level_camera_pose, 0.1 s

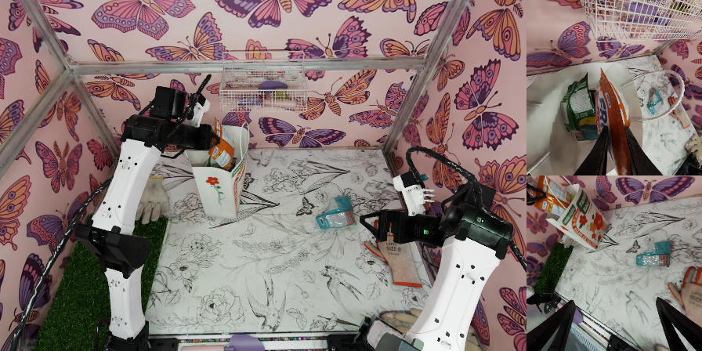R 267 584 340, -53 62 58, 85 42 32, 94. L -143 571 589, 50 68 54, 86 -35 -37, 19. Camera 898, 0 78 63, 100 0 0
R567646335447562558585542532094 L464643397550568554586465463019

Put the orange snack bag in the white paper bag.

L466648398546572552589468467014
